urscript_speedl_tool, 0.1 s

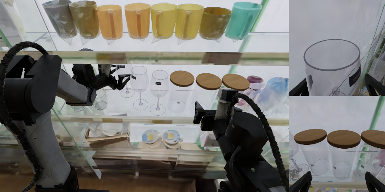R 223 381 347, 3 13 99, 100 1 -3, 93. L -98 383 556, 74 7 67, 67 2 -74, 90. Camera 513, -1 69 72, 100 1 0

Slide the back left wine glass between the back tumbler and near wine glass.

speedl(in_tool([0.000, 0.000, 0.000, 0.00, 0.00, 0.00]), a=5) # right
rq_move(0) # right
speedl(in_tool([0.003, -0.002, -0.002, 0.00, 0.00, 0.00]), a=5) # left
rq_move(13) # left
